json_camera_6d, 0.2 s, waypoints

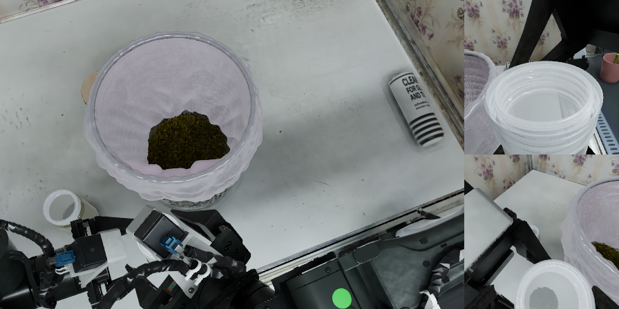R -82 102 503, -72 -33 61, 60 -75 29, 73. L -95 112 549, 92 -25 30, 33 91 -26, 49. Camera 835, 0 -33 -94
{"right": {"position": [-0.082, 0.102, 0.503], "rotation": [-0.363, -0.577, -0.732, 0.596, -0.747, 0.293], "gripper": 0.073}, "left": {"position": [-0.095, 0.112, 0.549], "rotation": [0.205, -0.337, -0.919, 0.334, 0.907, -0.258], "gripper": 0.049}}

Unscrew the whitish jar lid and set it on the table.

{"right": {"position": [-0.083, 0.098, 0.499], "rotation": [-0.354, -0.581, -0.733, 0.592, -0.746, 0.305], "gripper": 0.073}, "left": {"position": [-0.095, 0.112, 0.549], "rotation": [0.205, -0.337, -0.919, 0.334, 0.907, -0.258], "gripper": 0.007}}
